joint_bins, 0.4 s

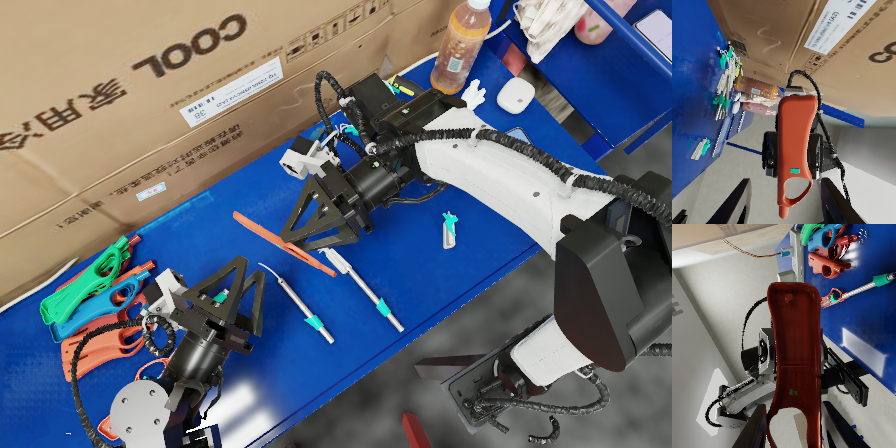R joints 5 101 69 -56 -80 15, 295 -35 193, -9 98 -18, -21 -19 -96, 38. L joints -15 84 15 70 43 -108, 293 36 171, 54 -84 1, 25 17 95, 49. Camera 145 0 742, 25 -15 -96, -51 -86 1

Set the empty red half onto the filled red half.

128 128 128 128 128 128 90 120 142 143 130 126 130 125
